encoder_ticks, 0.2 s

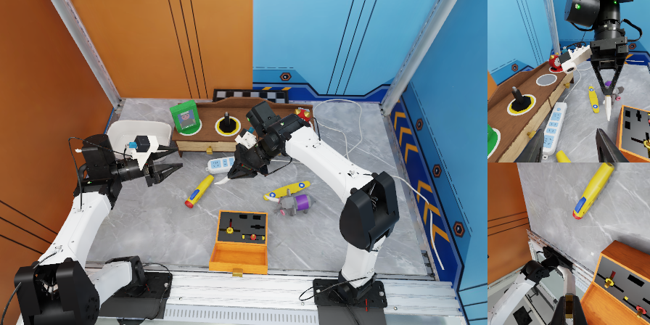R joints 37 106 97 -60 -40 39, 265 34 211, -17 68 -72, 3 -72 -69, 7. L joints 8 62 40 -3 71 31, 283 185 265, 42 -90 -14, -91 -41 -11, 50. Camera -134 -26 905, 54 4 -84, 4 -100 -2
2465,3252,3154,1361,1594,2494,7,2140,2757,2507,2015,2862,2404,50

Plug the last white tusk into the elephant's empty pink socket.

2423,3284,3162,1433,1417,2428,0,2127,2751,2489,2033,2863,2376,50
